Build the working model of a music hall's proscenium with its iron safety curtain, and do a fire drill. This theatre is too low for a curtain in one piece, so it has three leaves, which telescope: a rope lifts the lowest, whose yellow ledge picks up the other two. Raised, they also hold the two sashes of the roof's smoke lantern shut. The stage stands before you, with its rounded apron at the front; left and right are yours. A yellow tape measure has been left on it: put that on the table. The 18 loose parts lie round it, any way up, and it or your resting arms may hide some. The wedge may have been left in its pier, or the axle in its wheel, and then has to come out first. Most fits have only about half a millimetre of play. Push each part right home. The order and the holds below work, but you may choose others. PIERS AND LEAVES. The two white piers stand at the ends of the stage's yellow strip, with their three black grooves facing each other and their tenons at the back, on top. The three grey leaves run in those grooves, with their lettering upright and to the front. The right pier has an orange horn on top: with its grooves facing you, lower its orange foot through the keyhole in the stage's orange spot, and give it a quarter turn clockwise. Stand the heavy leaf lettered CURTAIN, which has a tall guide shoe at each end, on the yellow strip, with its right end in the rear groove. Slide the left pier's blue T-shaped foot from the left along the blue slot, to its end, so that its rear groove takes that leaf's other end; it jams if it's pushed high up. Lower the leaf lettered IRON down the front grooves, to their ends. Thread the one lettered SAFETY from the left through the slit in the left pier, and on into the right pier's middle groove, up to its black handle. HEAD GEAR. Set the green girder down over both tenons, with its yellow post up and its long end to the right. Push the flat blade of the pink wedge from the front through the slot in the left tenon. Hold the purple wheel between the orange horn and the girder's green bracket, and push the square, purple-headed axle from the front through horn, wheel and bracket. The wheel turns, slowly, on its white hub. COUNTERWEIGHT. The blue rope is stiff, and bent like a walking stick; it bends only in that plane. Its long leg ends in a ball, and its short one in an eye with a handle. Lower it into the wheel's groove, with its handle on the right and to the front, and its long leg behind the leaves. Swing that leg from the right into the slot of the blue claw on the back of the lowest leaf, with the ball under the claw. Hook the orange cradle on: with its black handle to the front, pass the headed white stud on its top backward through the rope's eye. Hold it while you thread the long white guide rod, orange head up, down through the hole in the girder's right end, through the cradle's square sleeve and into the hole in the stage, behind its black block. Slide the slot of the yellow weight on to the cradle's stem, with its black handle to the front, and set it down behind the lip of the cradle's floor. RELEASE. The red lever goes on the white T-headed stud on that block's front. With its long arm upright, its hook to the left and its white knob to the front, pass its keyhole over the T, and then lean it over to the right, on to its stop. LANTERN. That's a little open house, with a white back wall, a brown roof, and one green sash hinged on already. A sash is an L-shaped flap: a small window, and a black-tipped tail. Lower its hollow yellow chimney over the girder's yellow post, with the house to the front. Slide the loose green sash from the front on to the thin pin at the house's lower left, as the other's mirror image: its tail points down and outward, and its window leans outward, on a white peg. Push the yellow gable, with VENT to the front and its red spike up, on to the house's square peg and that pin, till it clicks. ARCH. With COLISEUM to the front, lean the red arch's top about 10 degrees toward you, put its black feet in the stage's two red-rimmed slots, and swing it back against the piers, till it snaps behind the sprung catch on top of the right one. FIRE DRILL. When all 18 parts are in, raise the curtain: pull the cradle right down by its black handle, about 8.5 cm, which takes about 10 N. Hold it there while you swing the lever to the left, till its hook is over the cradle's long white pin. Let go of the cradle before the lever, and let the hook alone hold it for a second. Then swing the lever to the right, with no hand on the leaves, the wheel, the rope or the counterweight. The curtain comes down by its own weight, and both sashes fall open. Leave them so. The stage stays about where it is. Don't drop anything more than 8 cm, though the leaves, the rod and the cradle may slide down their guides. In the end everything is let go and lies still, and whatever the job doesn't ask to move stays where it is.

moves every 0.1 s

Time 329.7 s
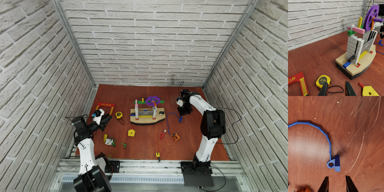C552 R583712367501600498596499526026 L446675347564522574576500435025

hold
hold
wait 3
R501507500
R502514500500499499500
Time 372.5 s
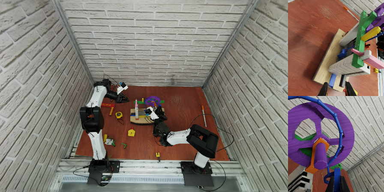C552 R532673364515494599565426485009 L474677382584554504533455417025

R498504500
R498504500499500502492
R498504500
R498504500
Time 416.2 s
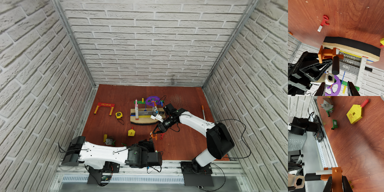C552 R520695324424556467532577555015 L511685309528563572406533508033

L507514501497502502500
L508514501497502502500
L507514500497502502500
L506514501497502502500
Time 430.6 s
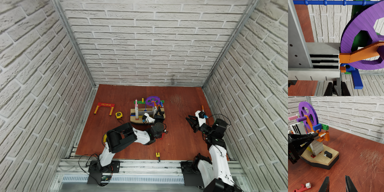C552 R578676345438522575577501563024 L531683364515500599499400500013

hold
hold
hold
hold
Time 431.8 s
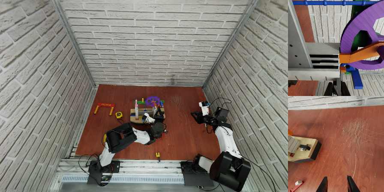C552 R596686359458559569591528531030 L531683364515501599500400501013

R551536520457521493500
R551536518457519491500
R551533518459517489500
R551532517460515487500
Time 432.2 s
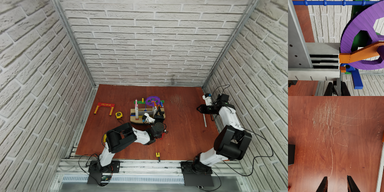C552 R613693372474583549596527504030 L531683364515501599500400501013

R551532516463514485500
R551531516465513484500
R547532521470511483500
R545532526475509482500
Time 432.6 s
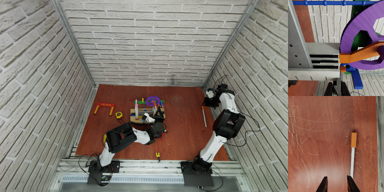C552 R632700386493596529599511487030 L531683364515501599500400501013

R535533527483507484500
R528533527489505487500
R516532518493503492500
R507531516496501496500
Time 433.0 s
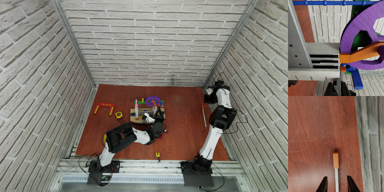C552 R642708396505597522599499483030 L531683364515501599500400501013

R500530506495501499500
R497528503496500500500
R496521501496500499500
R496515499496500499500
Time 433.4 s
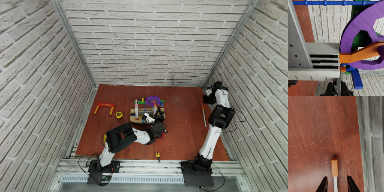C552 R642712398505597522598498483030 L531683364515501599500400501013

R495515497496500500500
R495515496495500500500
R495515496495500500500
R494515496495500500500
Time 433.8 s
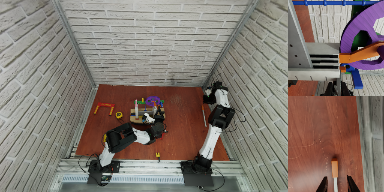C552 R642712398506597522599498483030 L531683364515501599500400501013

R495513496496500500500
R496510496497501500500
R499506496
R501502498
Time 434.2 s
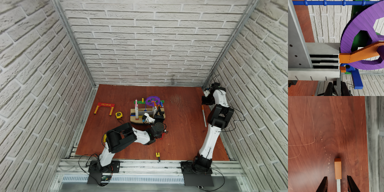C552 R641716397505598518599498483030 L531683364515501599500400501013

hold
hold
hold
hold
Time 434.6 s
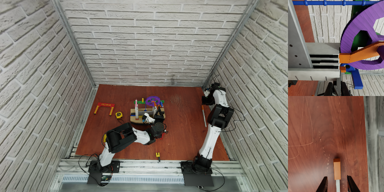C552 R641716397506598518598498482030 L531683364515501599500400501013

hold
R500498500
R500498500
R502506501
R504513502
R504516503
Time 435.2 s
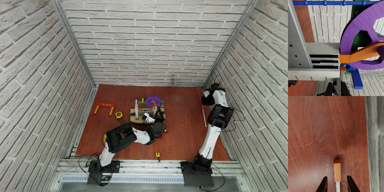C552 R641718397506598518598498482030 L531683364515501599500400501013

R503517504
R502517505
R502517503
R501516503
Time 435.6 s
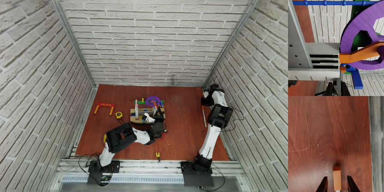C552 R641721398506598519598497482030 L531683364515501599500400501013

R501515502
R501514503
R501513502
R501513502
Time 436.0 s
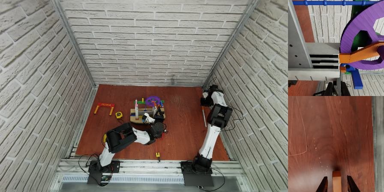C552 R642724399506598519598497482030 L531683364515501599500400501013

R501510501
R501509500
R500507499
R500507499
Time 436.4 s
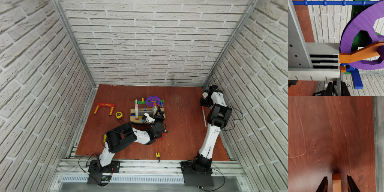C552 R642725399506598519598497482030 L531683364515501599500400501013

R499506499
R500505500
R500505500
R500504500
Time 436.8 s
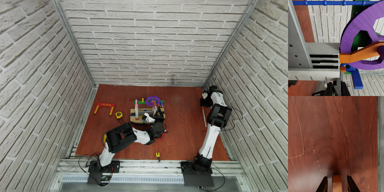C552 R642726399506598519598498482030 L531683364515501599500400501013

hold
R500498501
R500497501
R500497501
R500497501
R500497501
R500497501
R500498501
R500498501
R500498501
R500498501500500501471
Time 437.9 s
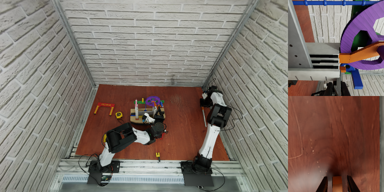C552 R642727399506598518598498482021 L531683364515501599500400501013

R500498501500500501471
R500498501500500500488
R500501499499500500488
R500502497499500501488
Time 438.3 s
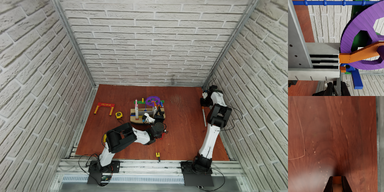C552 R642726400506598519598498483013 L531683364515501599500400501013

R500502497
R500502498
R500502498
R501502499
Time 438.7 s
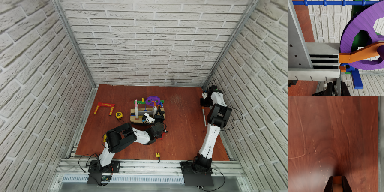C552 R642726399505598519598498483013 L531683364515501599500400501013

R501502499
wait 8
R498491494497500500490
R497481488494500501490
R496470492496500499490
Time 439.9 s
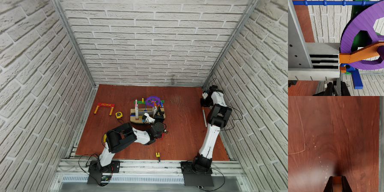C552 R641724398504599516598499483013 L531683364515501599500400501013

R496462498500499496490
R490454500503498491490
R484444501506497486490
R472425503511495482490
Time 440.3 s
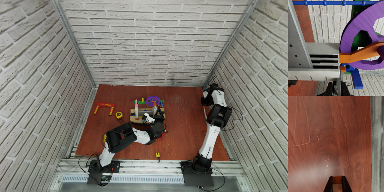C552 R639718396509599514599494485013 L531683364515501599500400501013

R461411507516493480490
R456408508521492479490
R456413505524493480490
R457420500525495482490
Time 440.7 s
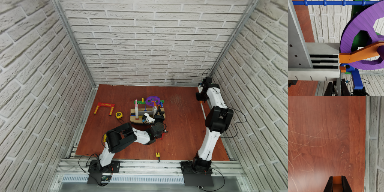C552 R625698397520594528598481495013 L531683364515501599500400501013

R458422500527496483490
R456420501531496485490
R454418500533496487490
R453416497536496489490
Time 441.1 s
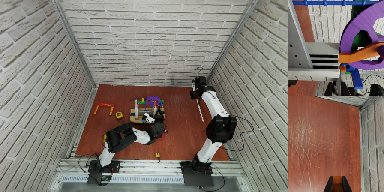C552 R606679395528581551594467500013 L531683364515501599500400501013

R453415496538497492490
R453415494540497495490
R453414493541497498490
R454414490542498502490
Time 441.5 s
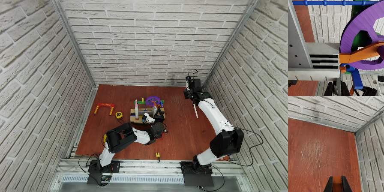C552 R589661392526560575592461500013 L531683364515501599500400501013

R454412488542498505490
R455412485543498510490
R455411483543497513490
R456411479543497517490
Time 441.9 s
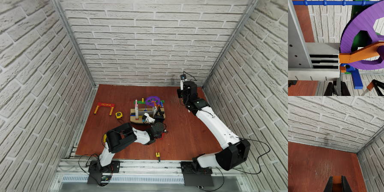C552 R573646389518538591593464497013 L531683364515501599500400501013

R457410477542497520490
R459412474540496523490
R461415471539495526490
R465424471535495526490
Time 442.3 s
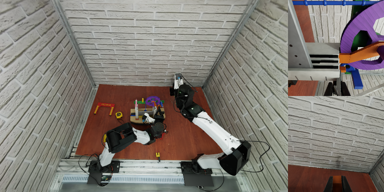C552 R553627384503507600598479498013 L531683364515501599500400501013

R469432470531495527490
R476444473526495525490
R480458477522495522490
R485482484514497516490
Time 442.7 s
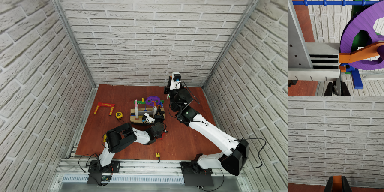C552 R543616379497487599600494503013 L531683364515501599500400501013

R487501489508497511490
R493511493504499507490
R498512494503500506490
R502500493504500507490
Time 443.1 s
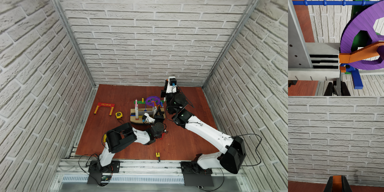C552 R538623379495486599600495504013 L531683364515501599500400501013

R503491492505500507490
R503488492505500507490
R503488492505500507490
R503488492504500507490
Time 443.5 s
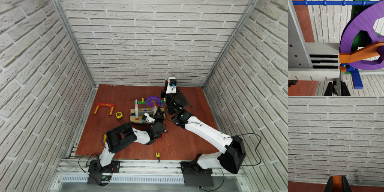C552 R538623379495486599600496504013 L531683364515501599500400501013

R503488492504500507490
R503488493504500506490
R504489494503500505490
R504491495502500504490
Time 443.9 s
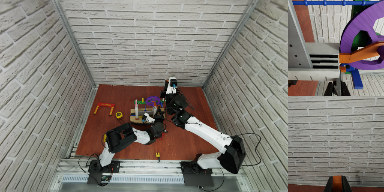C552 R538622378496483599600499504013 L531683364515501599500400501013

R504493496
R503494496
R501497498
hold
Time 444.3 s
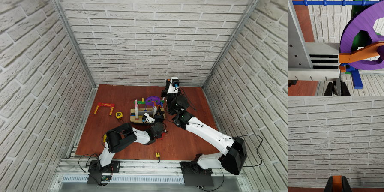C552 R539620377496482598600502504013 L531683364515501599500400501013

R499502501
R499502501
R499502501
R499502501
R499502501
R499502501
R499502501
R499502501
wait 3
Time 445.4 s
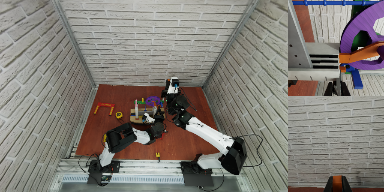C552 R539620377496482598600502504013 L531683364515501599500400501013

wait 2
R500504503
R500507505500501498490
R500509506
R500511506499500499490
R500512505
R499510504
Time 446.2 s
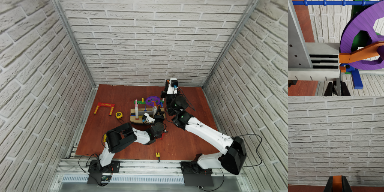C552 R539622377496483599600500505013 L531683364515501599500400501013

R500511504
R500511504
R500514504
R500517504
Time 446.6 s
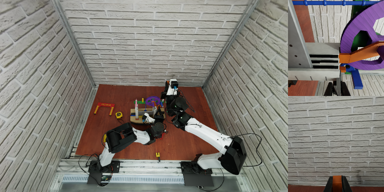C552 R539623377495482598600501505013 L531683364515501599500400501013

R500519505
R499520505
R498521505
R497521505
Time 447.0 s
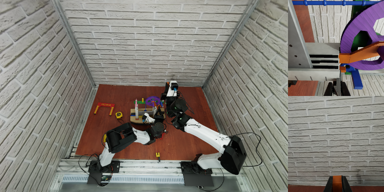C552 R539627377496482598600502505013 L531683364515501599500400501013

R498518505
R499516504
R499515504
R499515504
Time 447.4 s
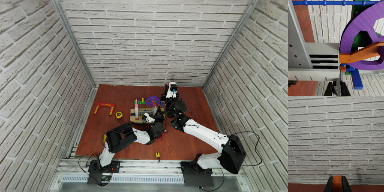C552 R539629377496482598600501505013 L531683364515501599500400501013

R499513504
R499510504
R499508503
R499508503
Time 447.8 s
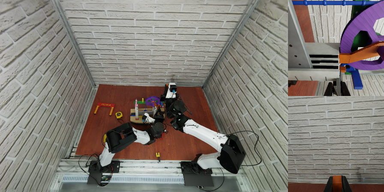C552 R539631377496482598600501505014 L531683364515501599500400501013

R499508503
R500505502
R500502501
hold
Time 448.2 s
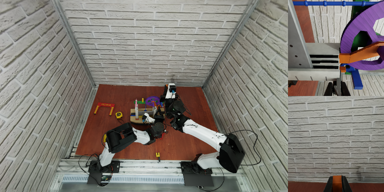C552 R539633378496483598600501505014 L531683364515501599500400501013

hold
hold
R500504501500500500506
R500508501
R500508500
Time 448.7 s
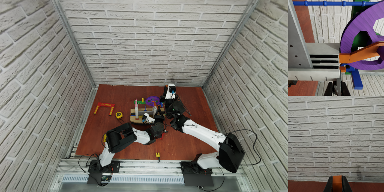C552 R539635378495484599600500505014 L531683364515501599500400501013

R501507500
R502504500
R502504499
R501505500
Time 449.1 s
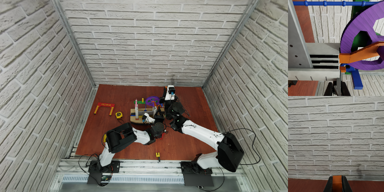C552 R538638378495484599600500505014 L531683364515501599500400501013

R501506500
R502504500
R502500499
R502497499
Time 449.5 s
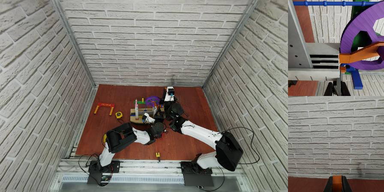C552 R538640378495485599600500505014 L531683364515501599500400501013

R502495499
R502495499
R502495499
R502495499
R502495499
R502495499
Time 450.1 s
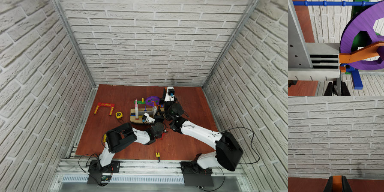C552 R538640378495485599600500505014 L531683364515501599500400501013

R502496500
R501497500
R501497500
R501497500
R501498500
